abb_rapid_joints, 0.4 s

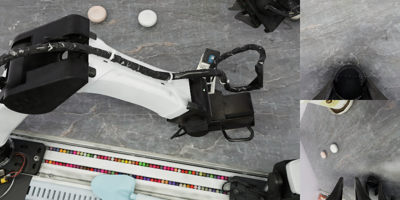R joints 15 83 70 -47 -20 49, 336 -161 172, 39 44 -81, -38 -72 -58, 21. L joints -77 127 87 -36 -43 -64, 214 -110 17, 70 -2 -72, -11 -99 -8, 49. Camera -148 -61 695, 43 8 -90, 17 -99 0
T_ROB_R: MoveAbsJ [14.5,83.5,70.1,-47.2,-19.6,49.1], vmax, fine, tool0;
T_ROB_R: g_MoveTo 21.3;
T_ROB_L: MoveAbsJ [-77.0,126.8,86.8,-36.0,-43.1,-64.2], vmax, fine, tool0;
T_ROB_L: g_MoveTo 48.9;

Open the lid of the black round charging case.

T_ROB_R: MoveAbsJ [23.5,87.0,77.4,-58.5,-22.0,57.9], vmax, fine, tool0;
T_ROB_R: g_MoveTo 6.8;
T_ROB_L: MoveAbsJ [-76.0,102.7,46.4,12.9,-49.6,-19.0], vmax, fine, tool0;
T_ROB_L: g_MoveTo 6.4;
